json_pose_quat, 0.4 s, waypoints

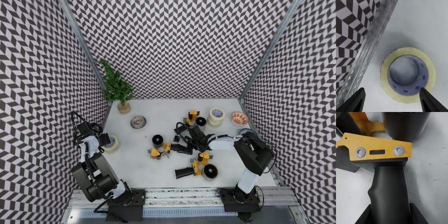R 269 6 33, 11 67 -74, 99 -16 1, 46. L 286 492 101, 42 18 -89, 41 -91 1, 74. Camera -115 77 881, 63 0 -78, -1 -100 -1
{"right": {"position": [0.269, 0.006, 0.033], "rotation": [0.232, -0.709, -0.604, -0.278], "gripper": 0.046}, "left": {"position": [0.286, 0.492, 0.101], "rotation": [0.047, -0.949, -0.206, -0.232], "gripper": 0.074}}

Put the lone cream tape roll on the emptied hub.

{"right": {"rotation": [0.235, -0.707, -0.607, -0.276], "gripper": 0.042}, "left": {"position": [0.289, 0.503, 0.103], "rotation": [0.055, -0.943, -0.223, -0.242], "gripper": 0.064}}
